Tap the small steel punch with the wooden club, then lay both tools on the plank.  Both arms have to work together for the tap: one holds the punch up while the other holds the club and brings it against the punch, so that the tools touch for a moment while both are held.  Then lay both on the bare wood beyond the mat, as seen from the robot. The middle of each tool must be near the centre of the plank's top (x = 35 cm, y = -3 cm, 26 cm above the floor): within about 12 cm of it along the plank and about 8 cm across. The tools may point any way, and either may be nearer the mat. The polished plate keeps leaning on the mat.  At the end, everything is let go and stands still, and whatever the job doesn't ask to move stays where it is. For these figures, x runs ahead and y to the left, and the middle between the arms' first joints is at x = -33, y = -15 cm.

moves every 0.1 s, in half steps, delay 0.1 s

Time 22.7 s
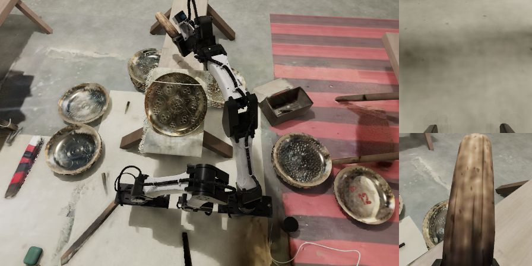C563 R477673442438535570574495567033 L493773339499548588600504498047

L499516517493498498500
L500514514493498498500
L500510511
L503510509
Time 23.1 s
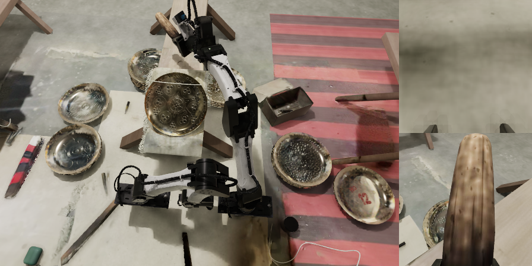C563 R477673442438536570574495568033 L492775342497550586600505501047

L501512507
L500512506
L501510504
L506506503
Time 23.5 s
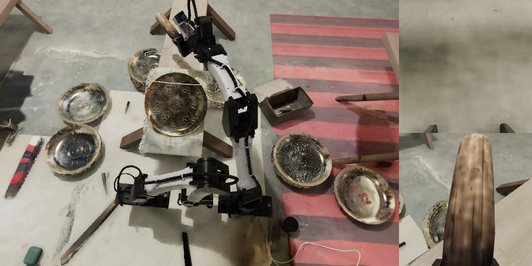C563 R477673441438536570574495568033 L492776342497550586600505501047

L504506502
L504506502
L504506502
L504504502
